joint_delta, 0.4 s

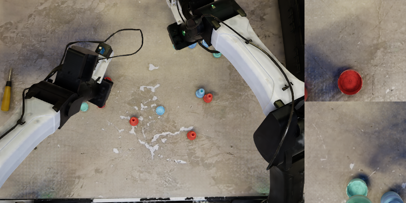R joints 24 132 117 -54 -1 0, 487 -82 78, 30 14 -94, 40 -92 -1, 16. L joints -24 98 59 -25 2 3, 359 144 58, 39 -20 -90, -46 -89 0, 43. Camera 155 11 752, 21 -1 -98, -2 -100 1

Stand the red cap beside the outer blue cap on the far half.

R502507503493503496486 L504494491510502509501
